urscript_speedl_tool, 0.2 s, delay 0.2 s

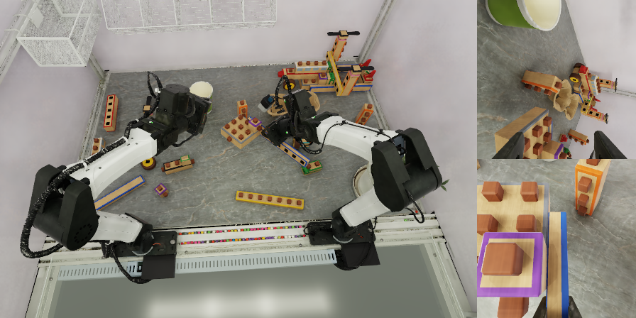R 78 737 494, -56 74 39, 69 16 70, 15. L -113 643 518, 39 55 74, 34 -83 44, 56. Camera 844, -2 88 47, 100 2 0

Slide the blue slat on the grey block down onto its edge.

speedl(in_tool([-0.009, -0.009, 0.123, 0.24, -0.05, -0.51]), a=5) # right
rq_move(255) # right
speedl(in_tool([0.000, 0.002, -0.001, 0.00, 0.00, 0.00]), a=5) # left
rq_move(96) # left
